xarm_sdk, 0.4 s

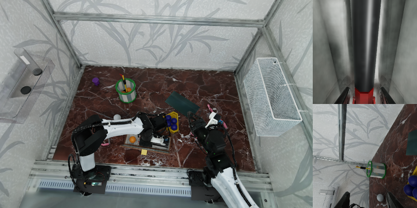R 250 -187 222, 88 46 -10, 3 -26 -97, 45. L 174 20 29, 0 -2 -100, -99 12 0, 40. Camera -139 -43 972, 51 3 -86, 6 -100 0
right.set_servo_cartesian([250.0, -187.0, 221.6, -95.9, -13.9, -61.1])
right.set_gripper_position(422)
left.set_servo_cartesian([173.8, 19.7, 29.4, -179.9, -1.4, -96.6])
left.set_gripper_position(371)

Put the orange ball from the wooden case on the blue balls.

right.set_servo_cartesian([250.0, -187.0, 221.6, -95.9, -13.8, -61.0])
right.set_gripper_position(429)
left.set_servo_cartesian([175.8, 43.5, 89.8, -179.6, -1.2, -96.7])
